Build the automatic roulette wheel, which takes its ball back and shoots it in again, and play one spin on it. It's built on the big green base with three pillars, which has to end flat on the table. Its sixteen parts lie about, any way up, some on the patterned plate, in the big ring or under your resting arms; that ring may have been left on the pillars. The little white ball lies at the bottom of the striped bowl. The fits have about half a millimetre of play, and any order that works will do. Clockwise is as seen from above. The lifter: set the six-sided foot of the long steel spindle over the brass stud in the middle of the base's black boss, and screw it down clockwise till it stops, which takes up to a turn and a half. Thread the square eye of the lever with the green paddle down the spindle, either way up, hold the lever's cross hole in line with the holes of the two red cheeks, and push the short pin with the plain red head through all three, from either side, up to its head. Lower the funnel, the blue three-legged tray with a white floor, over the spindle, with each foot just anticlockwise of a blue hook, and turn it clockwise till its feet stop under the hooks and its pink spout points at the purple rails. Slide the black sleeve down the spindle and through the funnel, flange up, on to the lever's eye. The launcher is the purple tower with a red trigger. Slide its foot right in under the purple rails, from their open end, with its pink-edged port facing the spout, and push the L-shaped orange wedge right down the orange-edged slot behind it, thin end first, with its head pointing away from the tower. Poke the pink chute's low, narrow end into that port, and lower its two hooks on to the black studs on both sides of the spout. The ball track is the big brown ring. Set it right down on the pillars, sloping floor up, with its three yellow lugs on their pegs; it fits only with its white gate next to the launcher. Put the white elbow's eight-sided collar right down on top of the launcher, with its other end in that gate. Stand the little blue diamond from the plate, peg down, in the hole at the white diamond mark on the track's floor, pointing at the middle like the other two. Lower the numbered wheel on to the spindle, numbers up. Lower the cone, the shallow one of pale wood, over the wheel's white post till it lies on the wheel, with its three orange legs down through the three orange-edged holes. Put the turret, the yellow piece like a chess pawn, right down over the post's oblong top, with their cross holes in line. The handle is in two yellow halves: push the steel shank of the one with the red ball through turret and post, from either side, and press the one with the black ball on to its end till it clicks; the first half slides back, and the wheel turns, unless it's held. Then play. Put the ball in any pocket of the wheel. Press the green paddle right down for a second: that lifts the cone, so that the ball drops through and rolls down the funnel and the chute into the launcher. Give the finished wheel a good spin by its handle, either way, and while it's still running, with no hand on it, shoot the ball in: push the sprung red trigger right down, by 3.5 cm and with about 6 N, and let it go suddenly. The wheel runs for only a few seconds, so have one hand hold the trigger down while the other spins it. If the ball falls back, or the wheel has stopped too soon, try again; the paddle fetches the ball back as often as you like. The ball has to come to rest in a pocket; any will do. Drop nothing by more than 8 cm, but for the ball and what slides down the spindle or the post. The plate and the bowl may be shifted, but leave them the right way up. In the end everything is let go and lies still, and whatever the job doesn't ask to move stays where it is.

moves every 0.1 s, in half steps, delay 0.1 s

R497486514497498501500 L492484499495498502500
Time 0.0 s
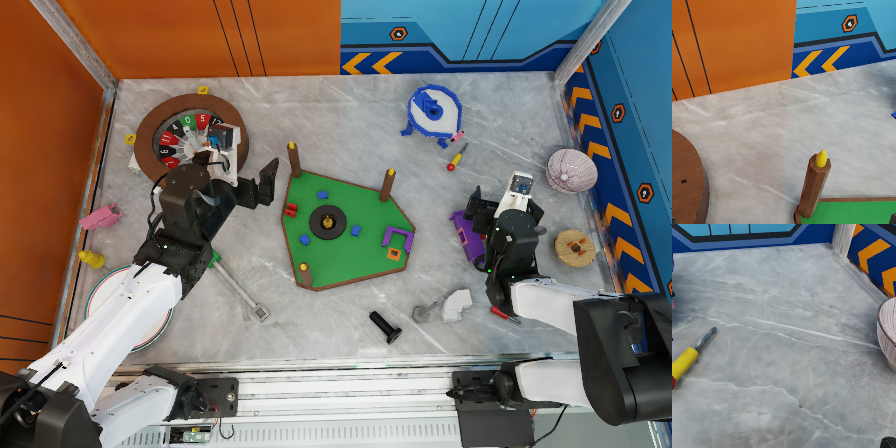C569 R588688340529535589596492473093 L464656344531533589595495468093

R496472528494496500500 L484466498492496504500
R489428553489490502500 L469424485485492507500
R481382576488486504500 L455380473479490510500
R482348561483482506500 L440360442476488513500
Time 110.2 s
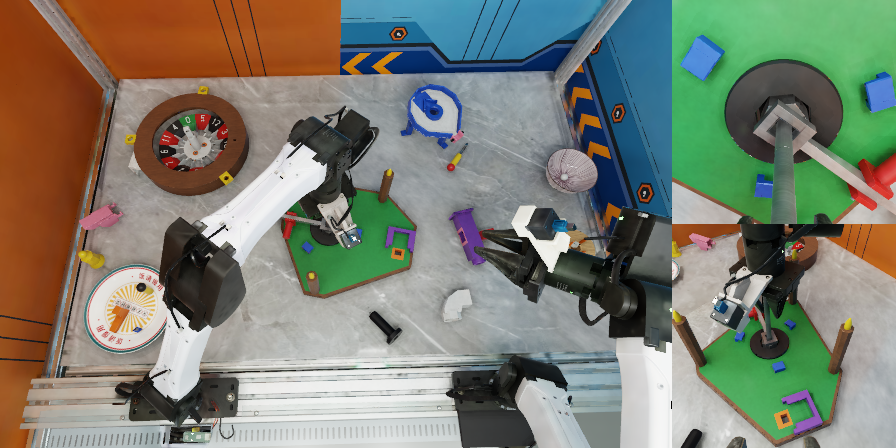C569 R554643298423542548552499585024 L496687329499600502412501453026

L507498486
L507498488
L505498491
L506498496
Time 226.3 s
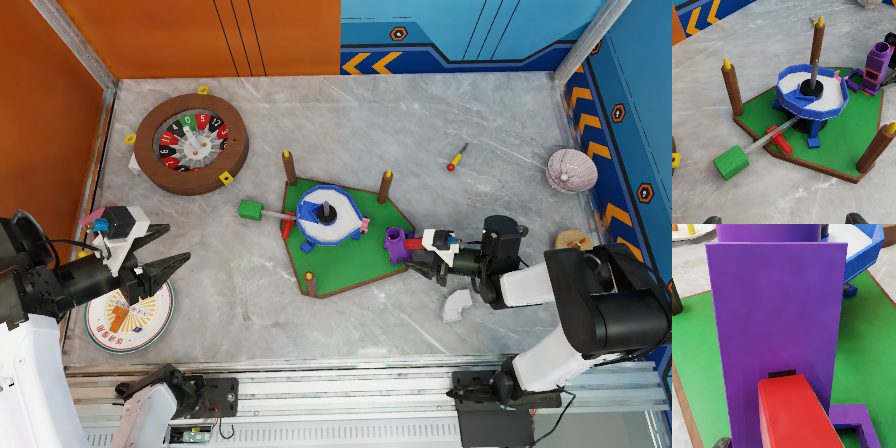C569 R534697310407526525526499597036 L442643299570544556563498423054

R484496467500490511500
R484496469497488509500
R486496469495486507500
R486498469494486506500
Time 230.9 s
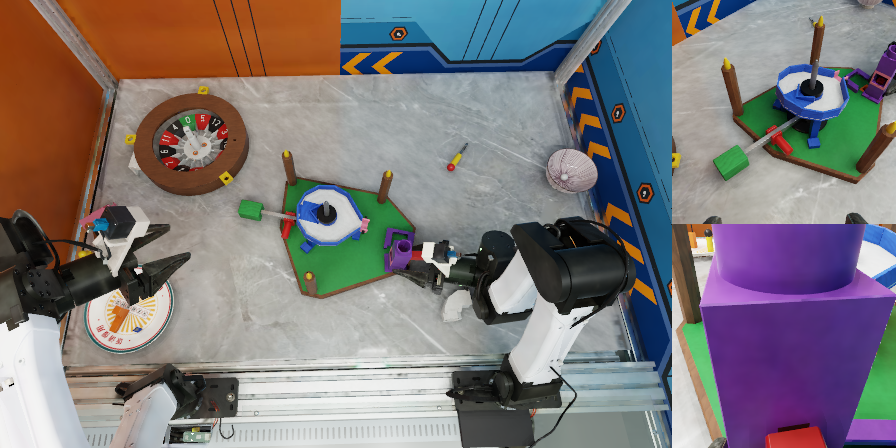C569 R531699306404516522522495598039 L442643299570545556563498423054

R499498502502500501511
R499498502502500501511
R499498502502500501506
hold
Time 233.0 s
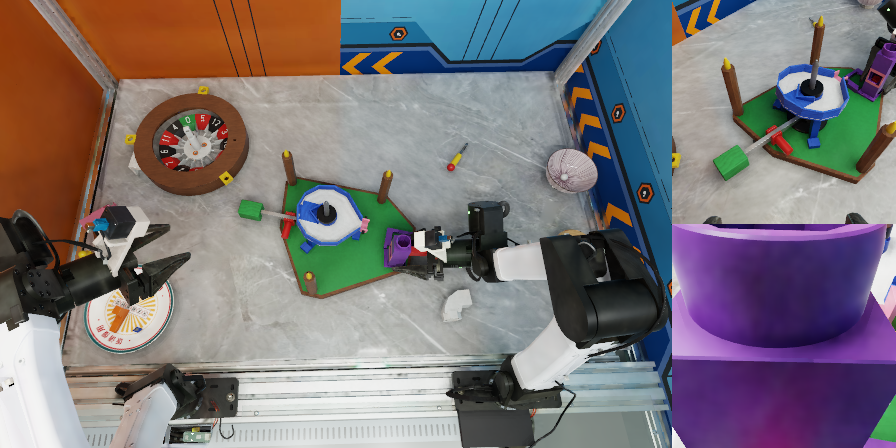C569 R530699308404527504504497600050 L442643299570545556563498423054

R503494486496498501500
R502494488493498502500
R502494490493498502500
R501494492
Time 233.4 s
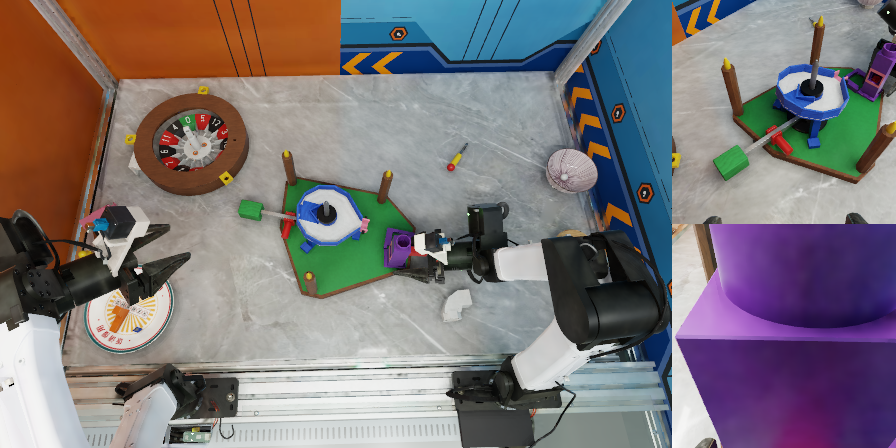C569 R530700307404527503502499600050 L442643299570545556563498423054

R499494496
R500496500
R499496502
R499496502
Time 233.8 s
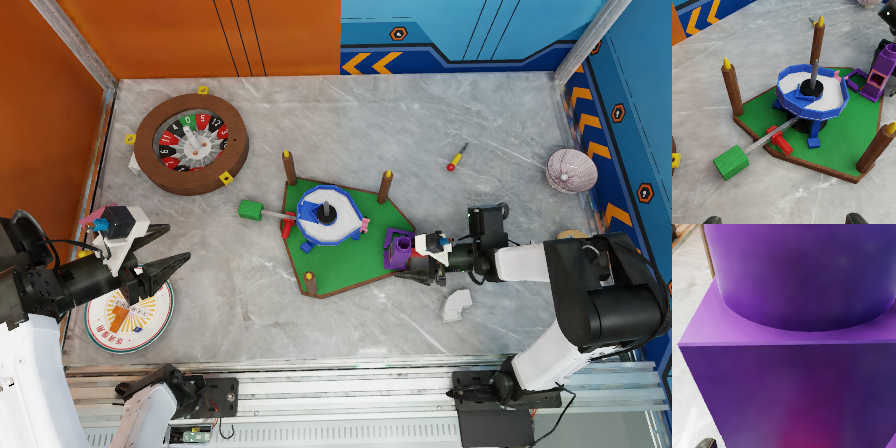C569 R530699306404527502502501600050 L442643299570545556563498423054

R499498504
hold
hold
hold
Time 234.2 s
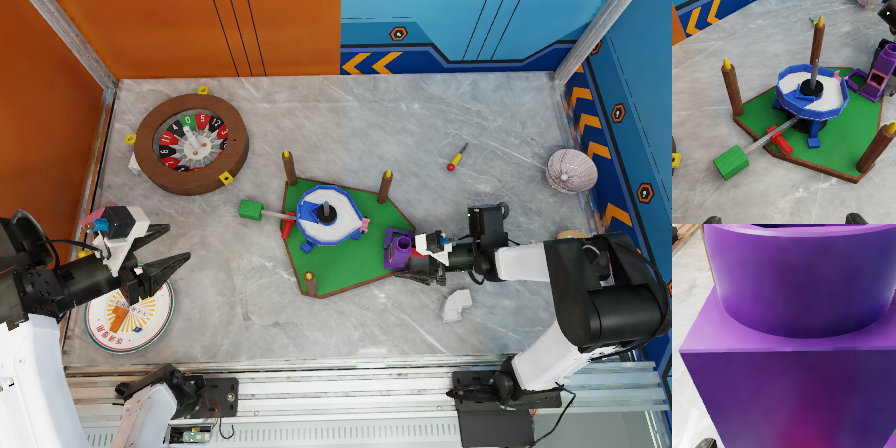C569 R530699306404526501502501600050 L442643299570545556563498423054

hold
hold
R501500504
R502502505
R504502508498502499500
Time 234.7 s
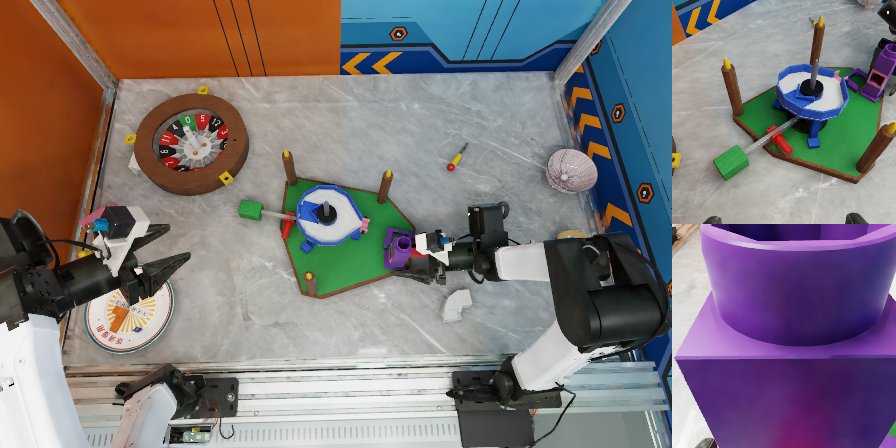C569 R530699306404526502502500600050 L442643299570545556563498423054

R504504506
R502506501
R503508499
R501508496494502498495
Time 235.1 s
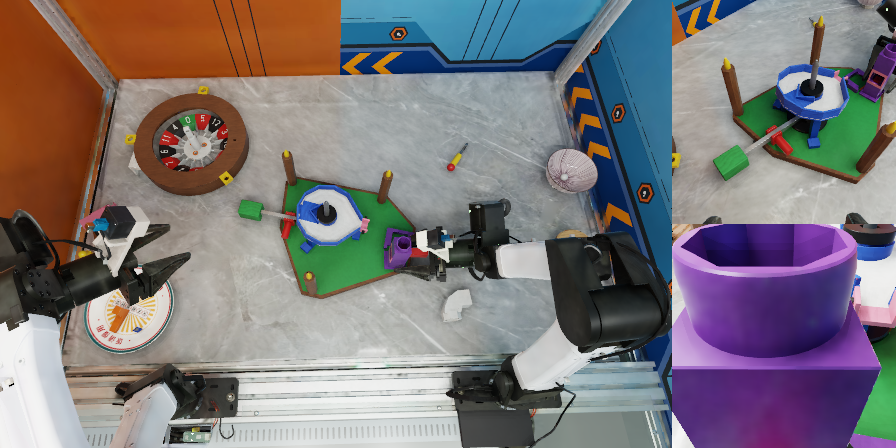C569 R530698308403526503502499600050 L442643299570545556563498423054

R501508496496502499495
R501508496496502499494
R501508496496502499494
R502510494
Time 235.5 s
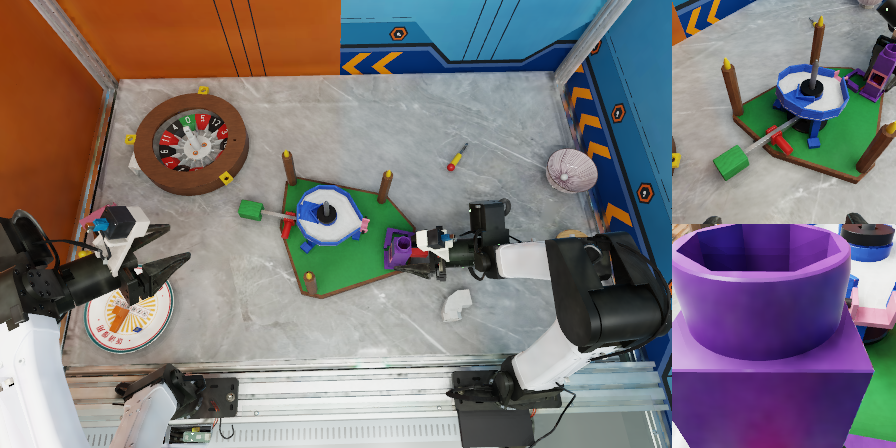C569 R530698308403526503502498600043 L442643299570545556563498423054

R502510494
R502510494
R502508494
R501506496
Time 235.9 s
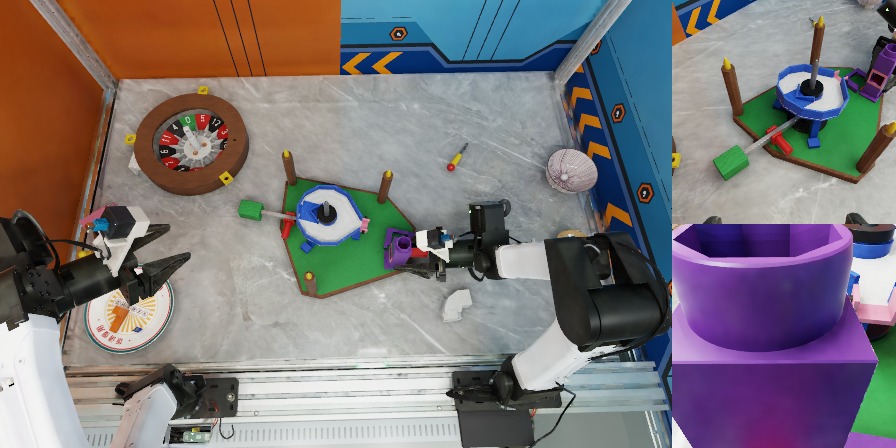C569 R530698308403526503503500600040 L442643299570545556563498423054

R501504498498500499495
R500502500498500499495
R500502500501500498494
R499500502501500498494
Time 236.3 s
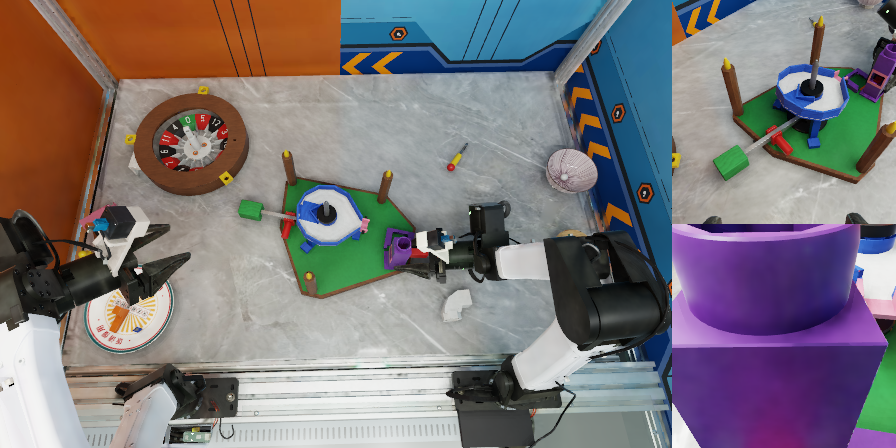C569 R531699307403526503503500600035 L442643299570545556563498423054

R500500500501500498494
R499500502501500498494
R500500500500500500495
R499500502500500500495
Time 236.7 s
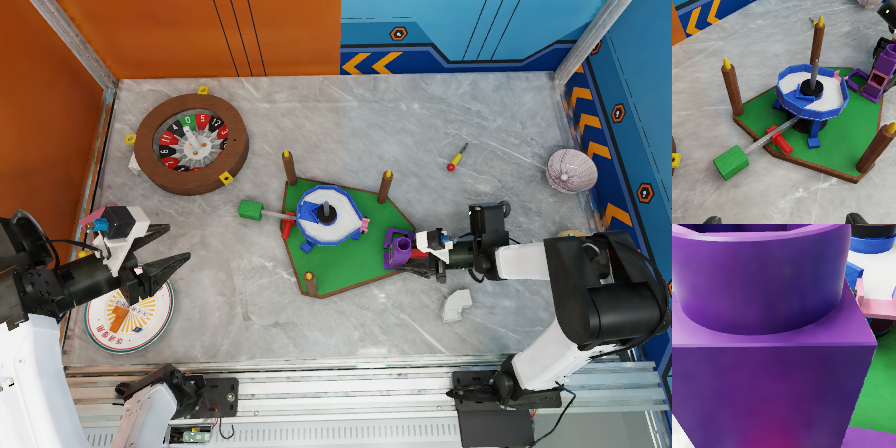C569 R531699307403526503503500600033 L442643299570545556563498423054

R500500500500500500507
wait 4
R500498500503500499500
R500498500501504498500
R502498501501508498500
R502498501503512499500
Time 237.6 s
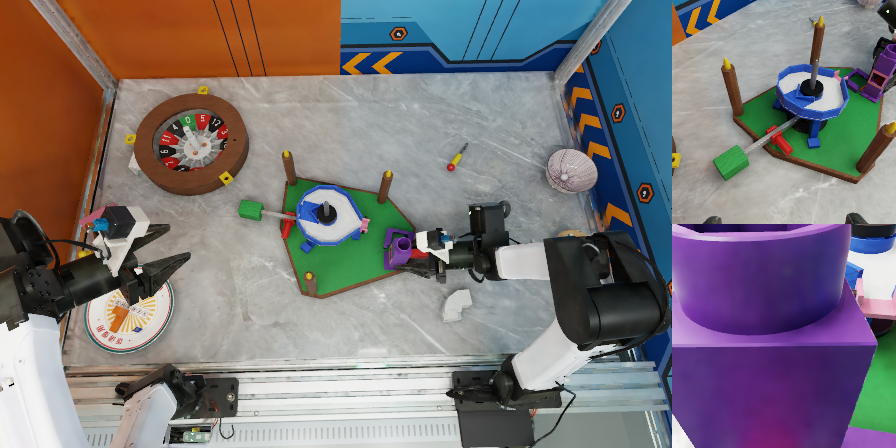C569 R531699307403526503503500600033 L442643299570545556563498423054

R502498501503516499500
R501498503503516499500
R502498505501518498500
R504498508501518498500
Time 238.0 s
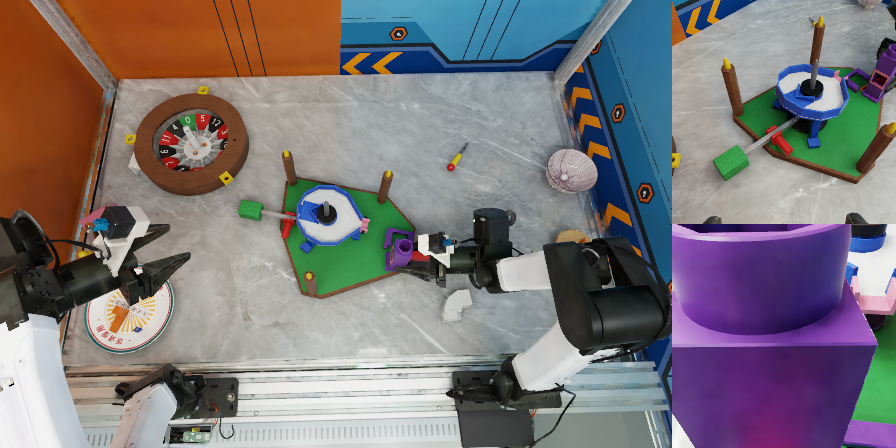C569 R531699307404526509509500600033 L442643299570545556563498423054

R502498507501520498500
R502498507501520498500
R500498506501520498500
R499498508503514499500
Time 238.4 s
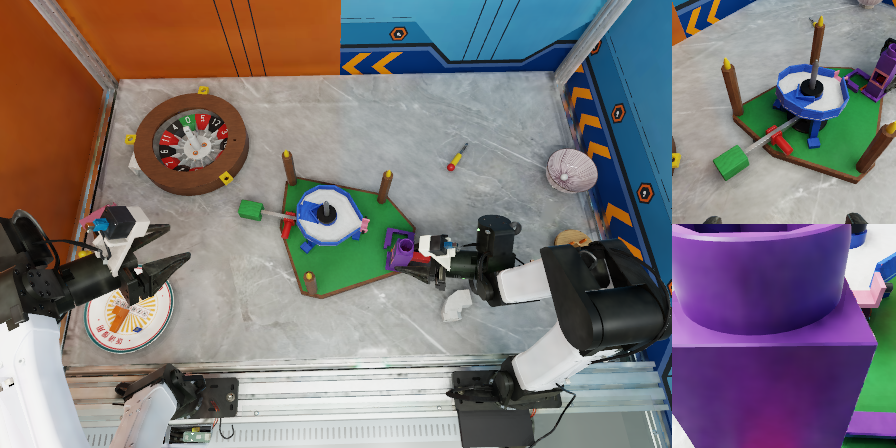C569 R532699307405526517517500598033 L442643299570545556563498423054

R499498508503508499500
R499498508
R499498508
R499498508
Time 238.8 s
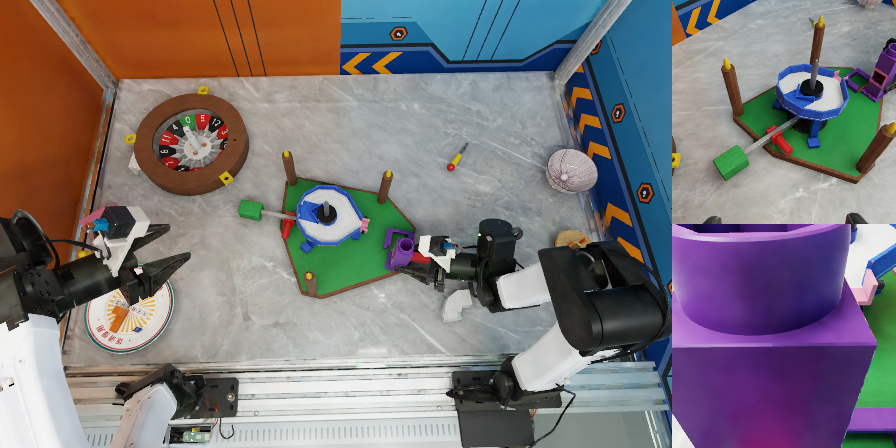C569 R532699307405526520521501598033 L442643299570545556563498423054

R498500506
R498500506
hold
hold
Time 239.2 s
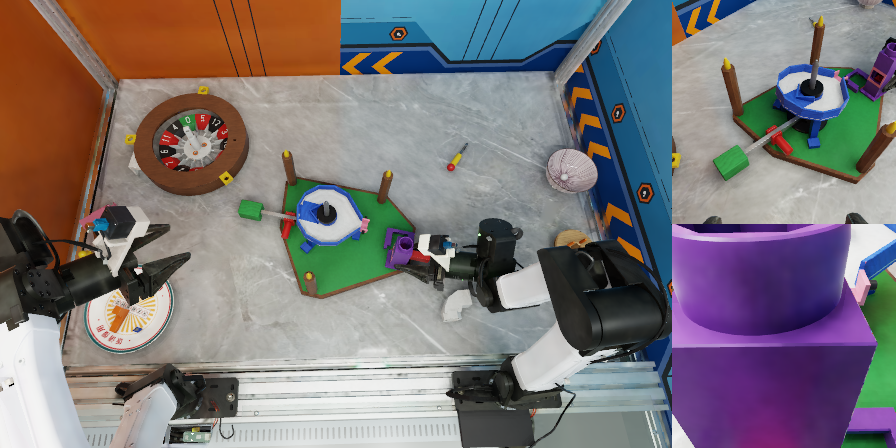C569 R532699308406526521522500598033 L442643299570545556563498423054

hold
hold
R498498499
R496498499
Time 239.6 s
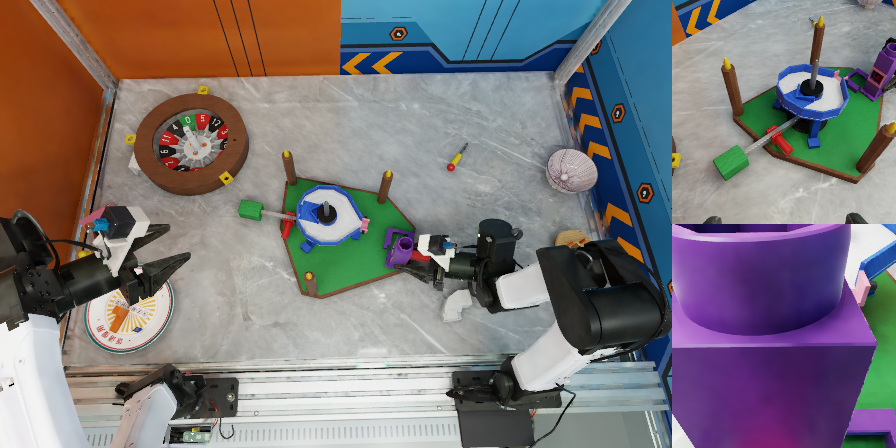C569 R532699308406526521522500598033 L442643299570545556563498423054

hold
hold
R500500500
hold
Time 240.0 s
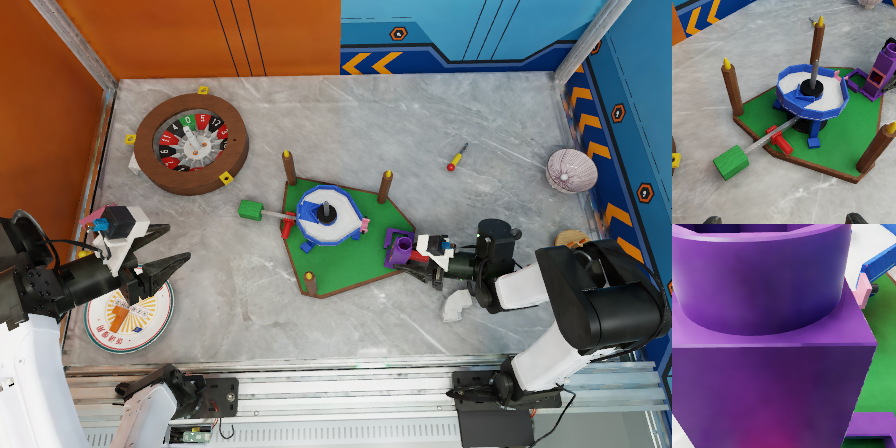C569 R531699308406526522522499598033 L442643299570545556563498423054

R503500503
R504500508
R504500512
R503500514
R503500516
R504500518
R506500519
R507498522
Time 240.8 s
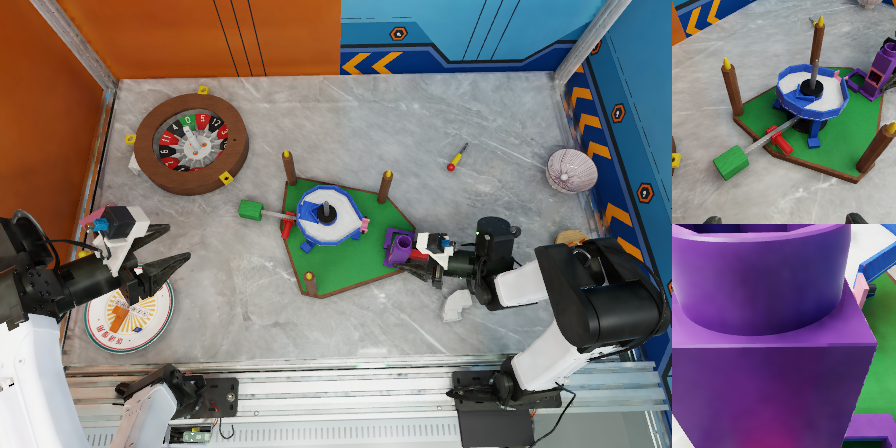C569 R531699309406526520521500598033 L442643299570545556563498423054

R506498519
R505498517
R504500512
R504500512
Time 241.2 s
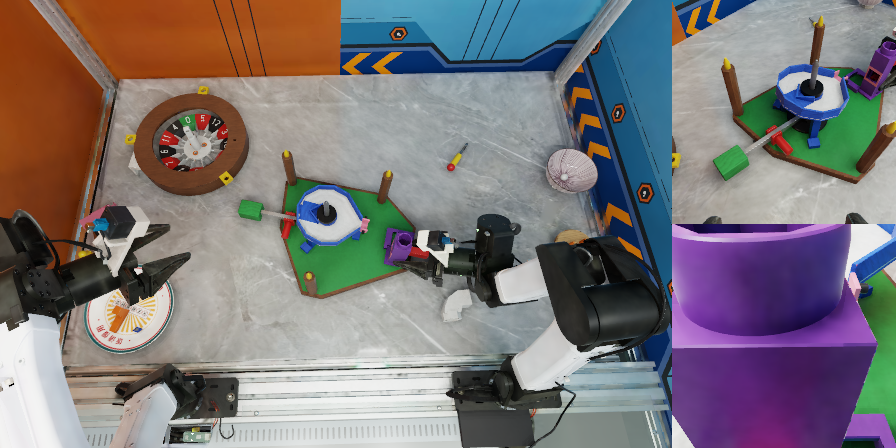C569 R531699310406526520521500598033 L442643299570545556563498423054

R504498512
R504498512
R504500512
R502500507
hold
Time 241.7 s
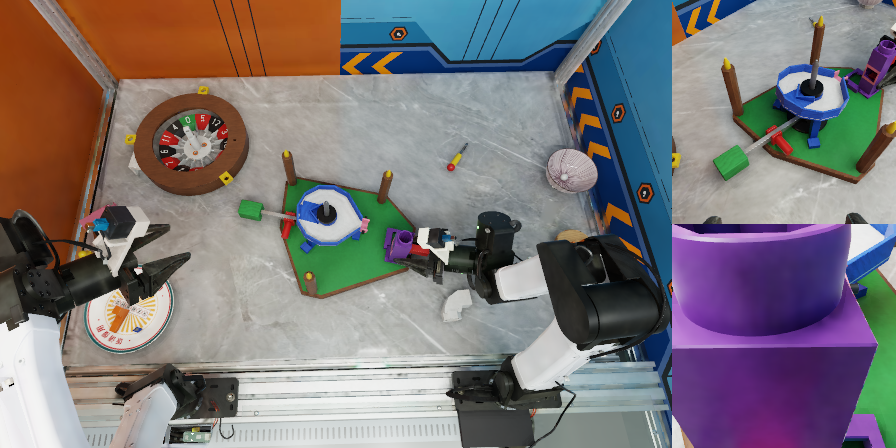C569 R532699311406526521521500598033 L442643299570545556563498423054

hold
hold
R502500505499500497500
R505500510
R505500517
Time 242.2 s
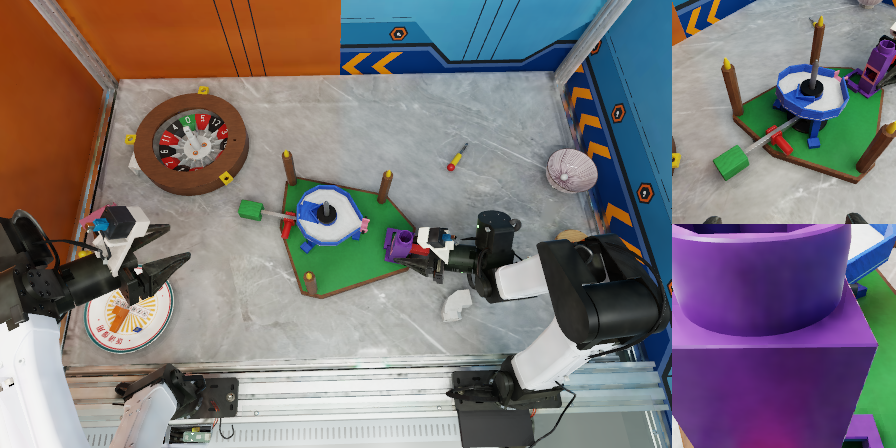C569 R532699311406526520521500598033 L442643299570545556563498423054

R506498519
R506500519
R505500521
R505498517
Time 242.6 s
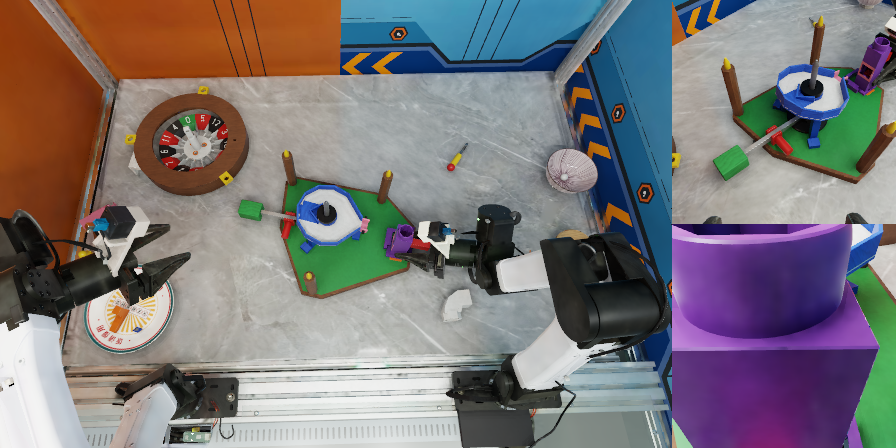C569 R532699314406527520521500598033 L442643299570545556563498423054

R503498514
R504498512
R503498516
R505498517
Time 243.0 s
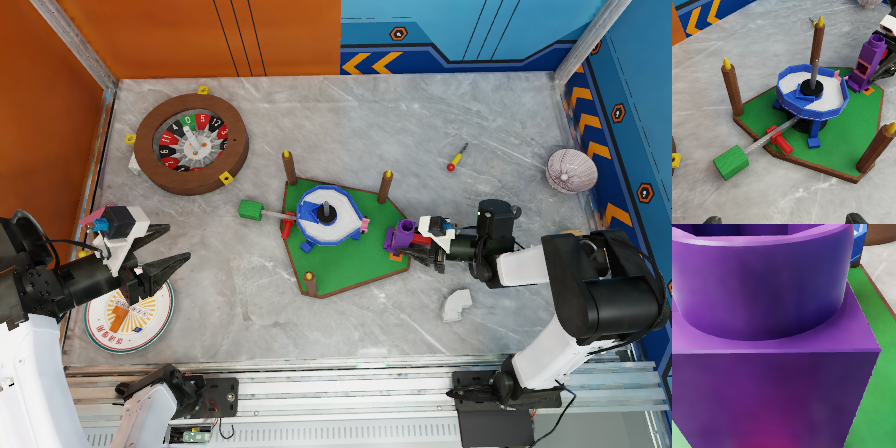C569 R533699317406528520521500598033 L442643299570545556563498423054

R504498512
R502498511
R502498511
R502498511
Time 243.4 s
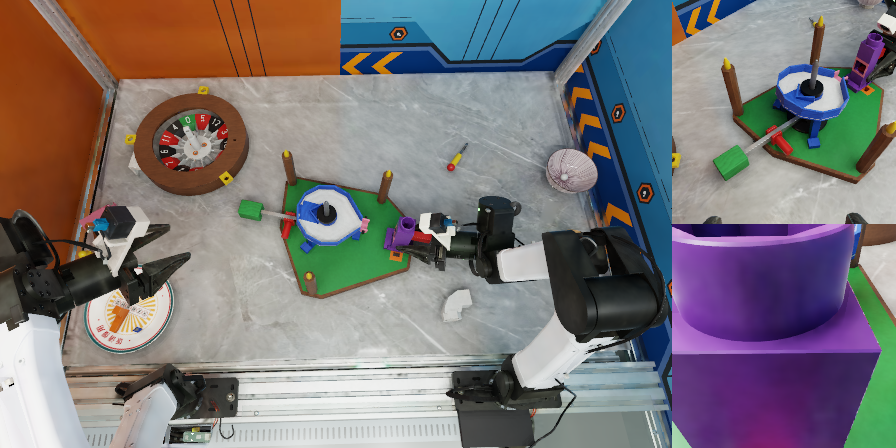C569 R533699318406527519520501598033 L442643299570545556563498423054

R502498511
R502498511
R502498511
R502498511
R502498511
R502498511
R503498510503502499514
R502498511503502499512
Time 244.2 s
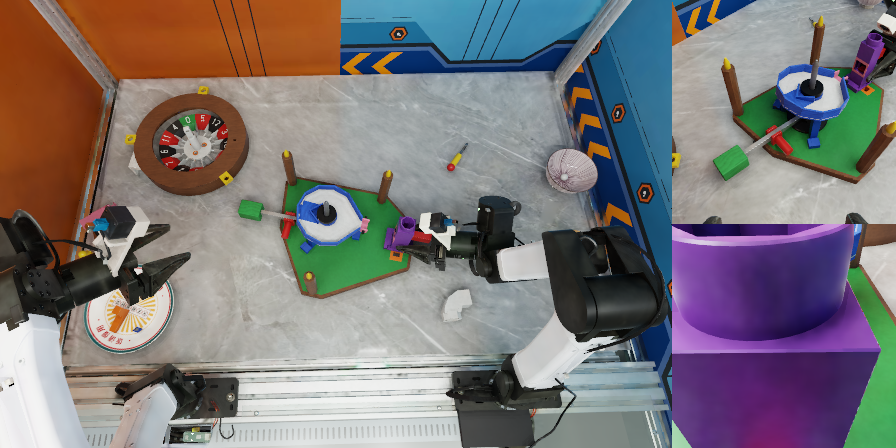C569 R533699318406527519520501598035 L442643299570545556563498423054

R502498507503502499506
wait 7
R503500497 L495512502490498503500
R508498495 L490524505481496506500
R523494489 L472556507459490513485
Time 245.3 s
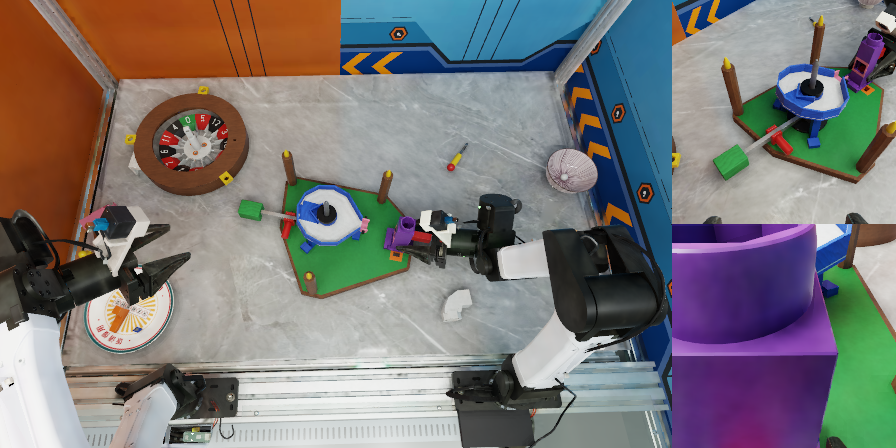C569 R534699319406527520521500598045 L442644299570545556564497423054

R540490483501500503500 L457578506443484522485
R559486477497502501500 L444594501429480532492
R569482474493502502500 L434604495420478539500
R572488465475504499500 L423602483417478546500
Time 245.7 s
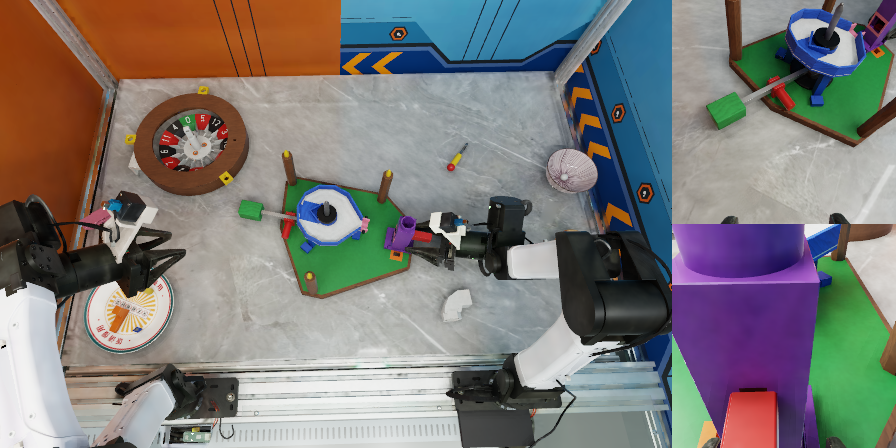C569 R540699319407529523524500597044 L436655301563564544569482430039

R567494452455504501500 L416598474418478551500
R556496422428504506500 L409594463417480557500
R550494399408508507500 L406588455418480562500
R540470385400506512500 L397574450420484569500
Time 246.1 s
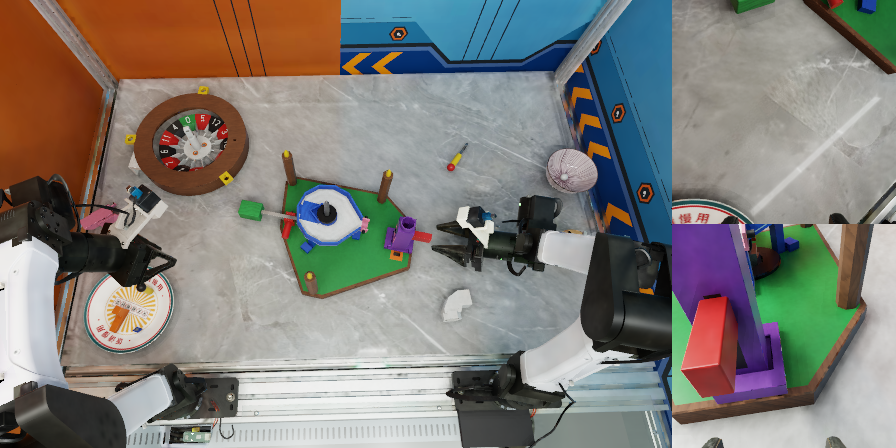C569 R554699318411537526532513594044 L426670300543588518579472445039

R532448378396504517500 L390562447420486573500
R518416392415504518500 L382548449424490579500
R506390408432504516500 L378536449425494583500
R490368439471504504500 L386526452435498579500
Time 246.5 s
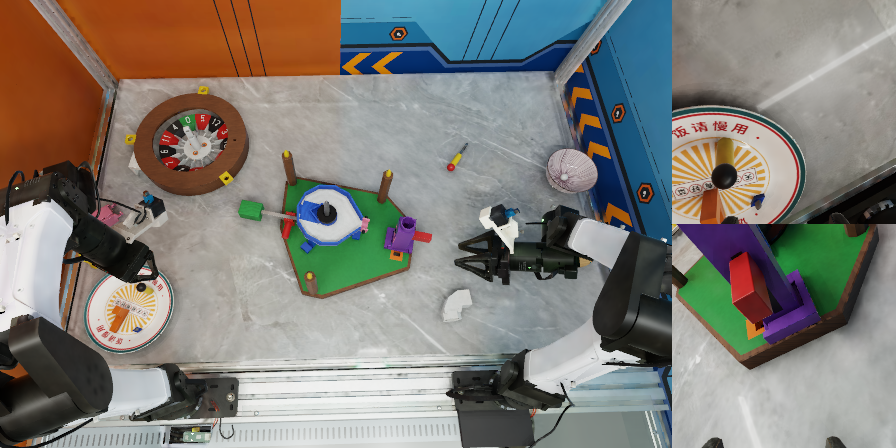C569 R563695307412545516538546581044 L412682296513598484589481459039

R481354470501506492500 L393520455444500573500
R474350484521510489500 L416520455460500556500
R468356488529512491500 L435524455472502541500
R461364479529512496500 L457522461482502525500
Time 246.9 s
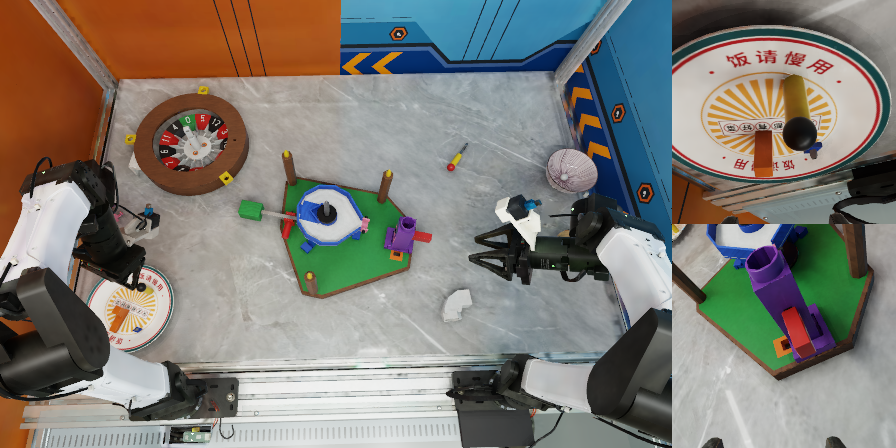C569 R564674306418552525545531584044 L400688292487591462592498462039

R460370477532512499500 L469522468487502519500
R460374469533512503500 L474510478491500514500
R462378465534510506500 L480504480491500512500
R467402467524508509500 L483500481490500509500
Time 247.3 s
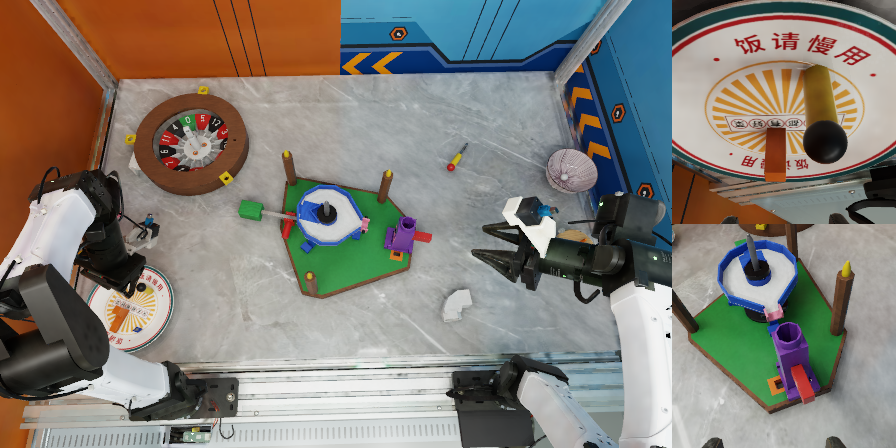C569 R559655302424550542551506586044 L397691289481590460592502461039

R472424473517504511500 L486498480490500509500
R481456482505500510500 L486498480489500507500
R485474488498498510500 L487498478489500507500
R488484491495496509500 L488498481489500507500
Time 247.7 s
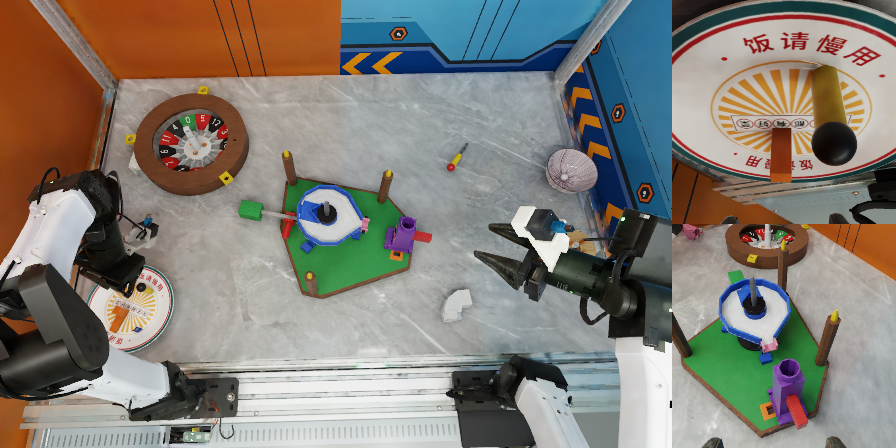C569 R556644299426544551554495584044 L396691289480589460592503461039

R488486491497496509500 L493498485490500503500
R488486491497496508500 L498498489493500502500
R487486489497496508500 L501498492
R487486489499496508500 L502498494
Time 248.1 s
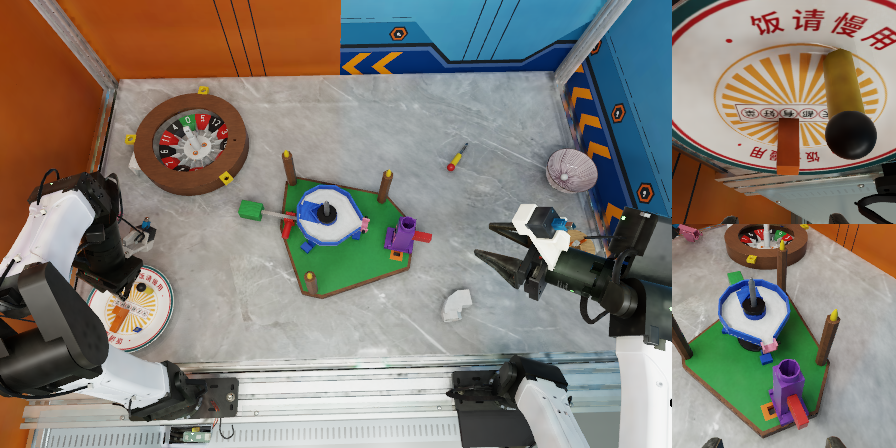C569 R556644299426544551555496584044 L395691287477587457592505461039

R489488490500496506500 L503498497
R492494493498496506500
R494496494498496506500
R495496496
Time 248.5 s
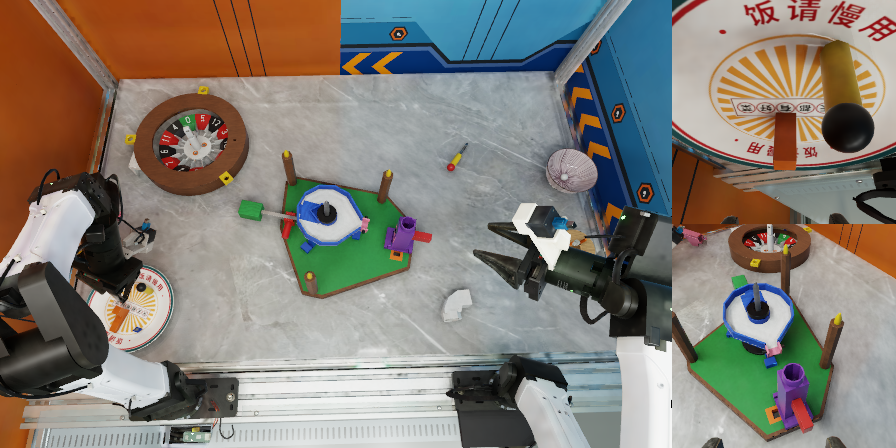C569 R556643299425543550554498584044 L395691287478587456592504461039

R495496496
R499498497
hold
hold
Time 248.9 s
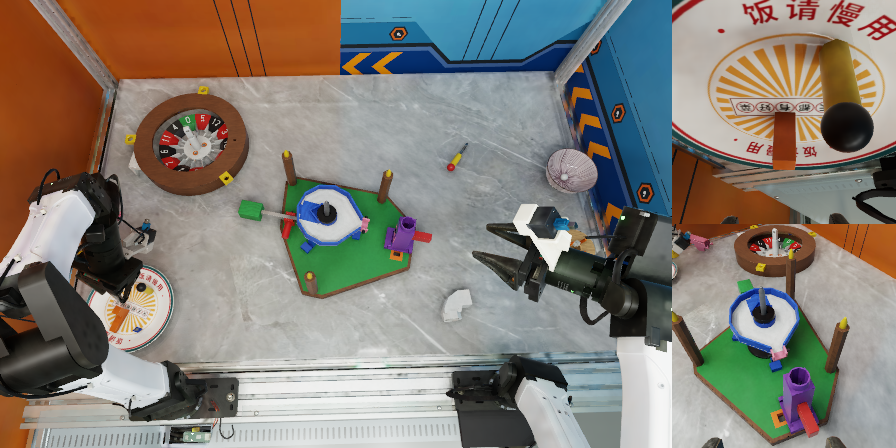C569 R555643298423542549553499585044 L395691287478587455592504461039

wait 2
L498514495
L493526489499502497500
L491538484
L486540486
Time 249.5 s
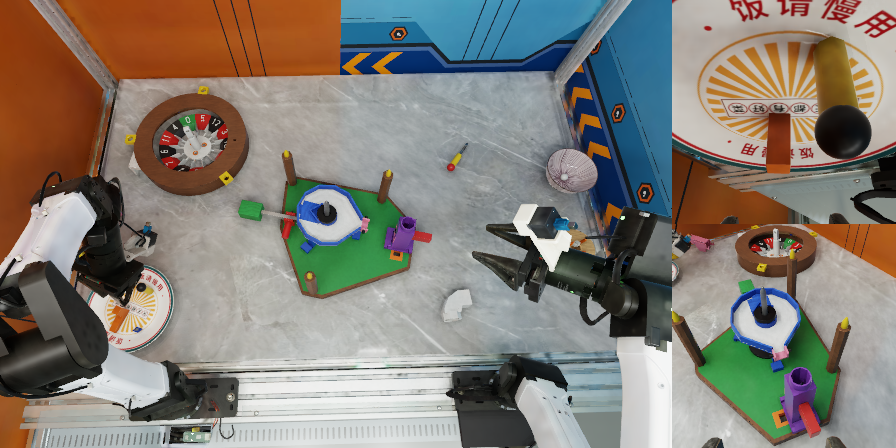C569 R555643298423542548553500585044 L395692285479586454592502462039

L486538493
L485532499504504499500
L485528501506504502500
L487522502504504501500
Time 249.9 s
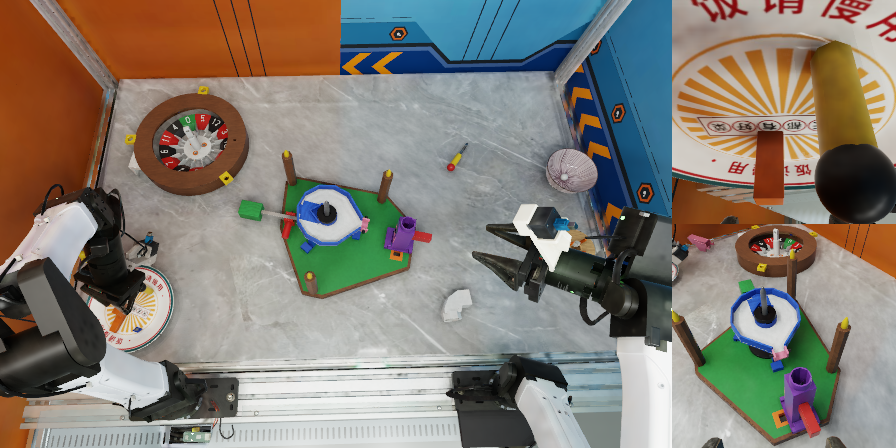C569 R555643298423542548553500585044 L395697282480586453592500462039

L487520500
L485520499
L486522497
L488518498
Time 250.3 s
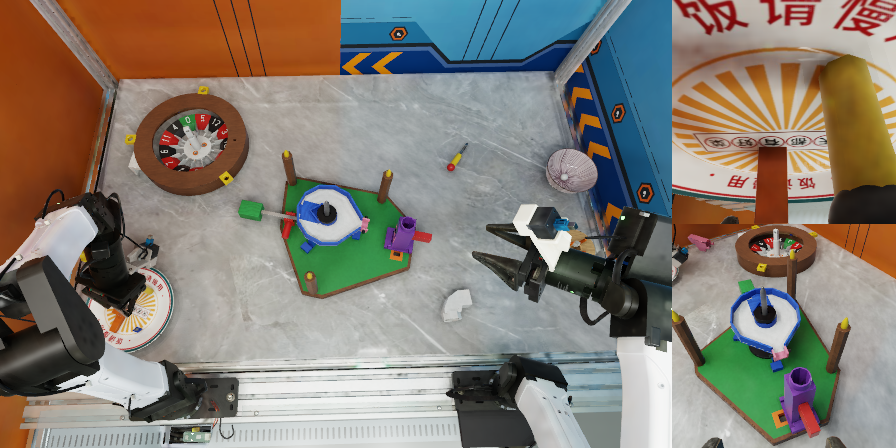C569 R555643298423542548553499585044 L394700281480586453592500462039

L489512502
L490508505
L490506505
L490506503
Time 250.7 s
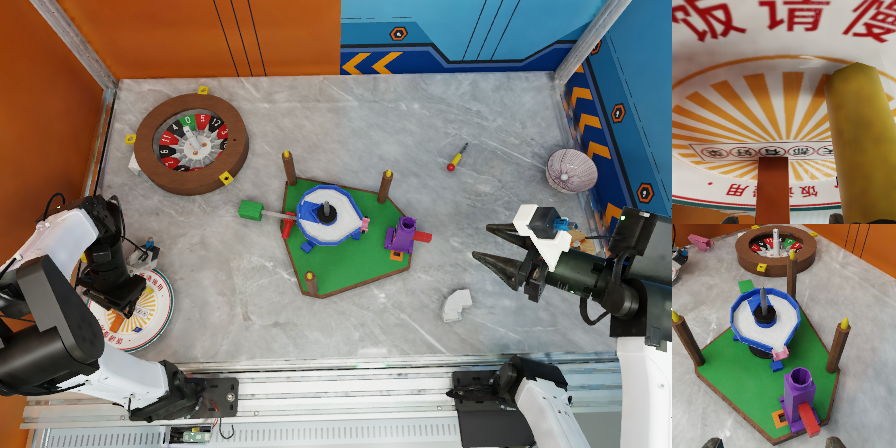C569 R555643298423542548553499585044 L394701281480586454592500462039

L490506503
L493504502
L496502501
hold
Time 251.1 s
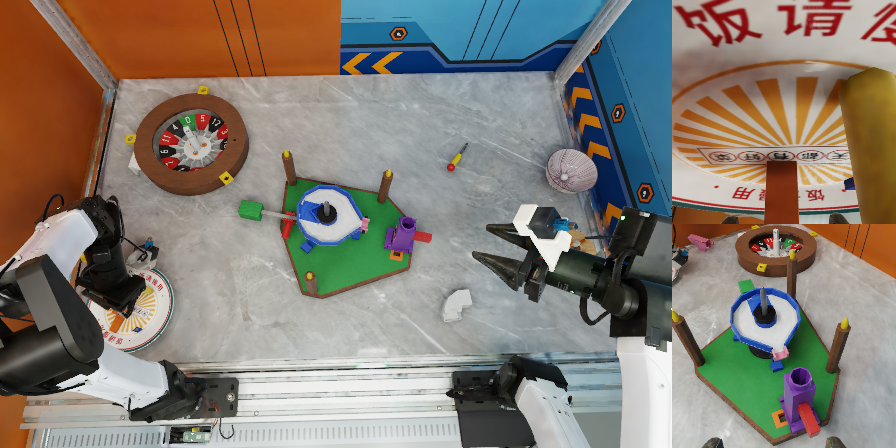C569 R555643298423542548553499585044 L393702281479586454592501461039

L500500500502500501461
L500500500502500501461
L500500500500500500485
L500498500500500500488
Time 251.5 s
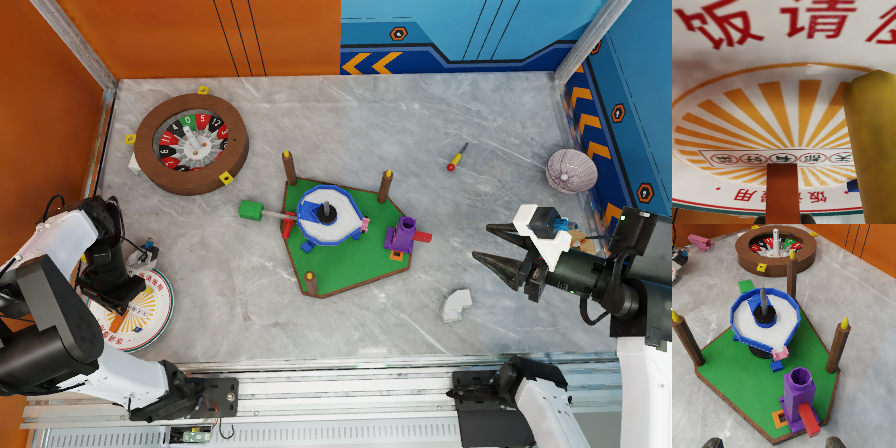C569 R555643298423542548553499585044 L392702281479586454592502460013

L500498500502498501488
L500498500502500501488
hold
hold
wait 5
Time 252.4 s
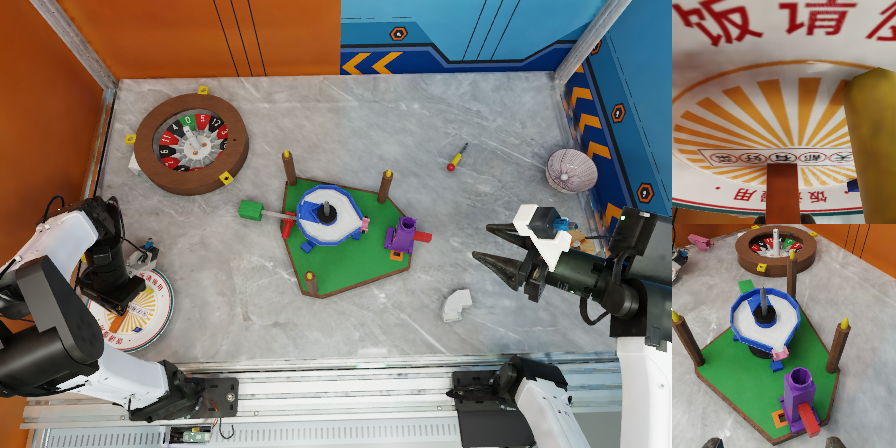C569 R555643298423542548553499585044 L392702281478587455592502460013

hold
L502492501
L502484501498500499490
L506460502500500500490
L509438503499500502490
L526406510509498510490
L543386511515496518490
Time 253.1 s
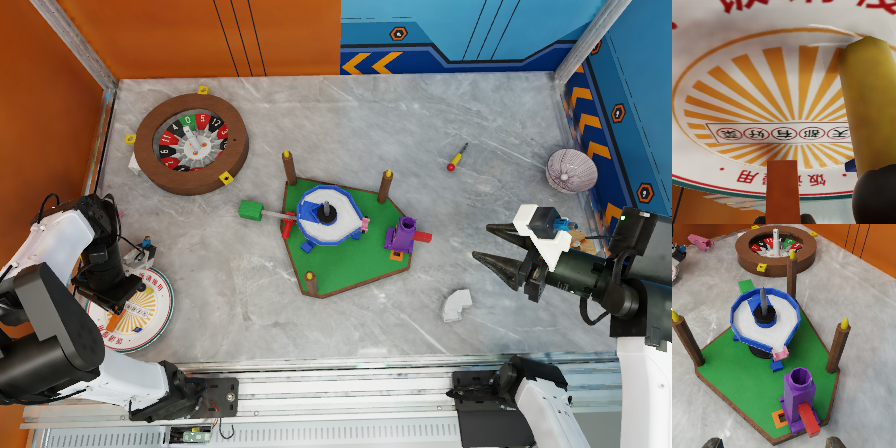C569 R555643298423542548553499585044 L392697281477587456592504460013

L567372508525492526490
L580366502531488531490
L586382516541488534490
L581398534548488537490
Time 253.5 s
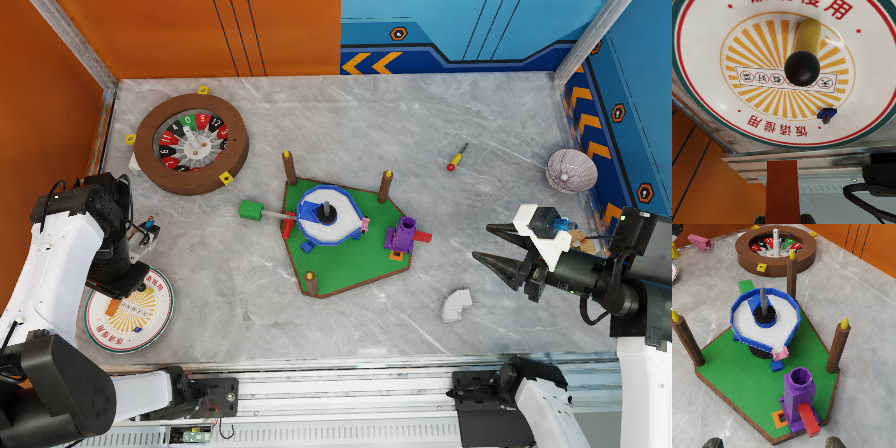C569 R555643298423542548553499585044 L403678286466590473589522461013

L580428566555490535490
L578446590560492533490
L586452602567494527490
L596454610573496520490
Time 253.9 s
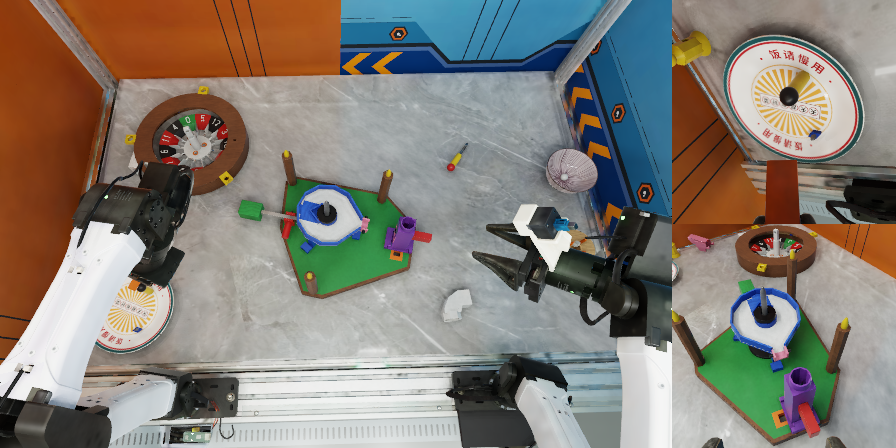C569 R555643298423542548553499585044 L419667294452588499583545466013

L611452604578498509490
L621450595580498502490
L632446582580498491490
L640444570578498484490
